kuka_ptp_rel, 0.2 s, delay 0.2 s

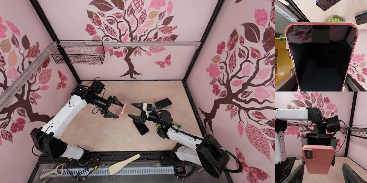R joints 38 66 25 62 -37 9, 199 -20 313, 22 93 28, 97 -25 7, 65. L joints -23 85 86 -74 58 -108, 209 58 289, -19 -84 -51, 97 -24 3, 74. Camera -130 -45 877, 64 -2 -77, -2 -100 0

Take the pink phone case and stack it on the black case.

R: PTP_REL {A1 0.00, A2 0.02, A3 -0.03, A4 0.07, A5 -0.01, A6 0.00}
R: GRIP(65.2)
L: PTP_REL {A1 0.04, A2 0.08, A3 0.06, A4 -0.06, A5 -0.02, A6 0.09}
L: GRIP(33.5)
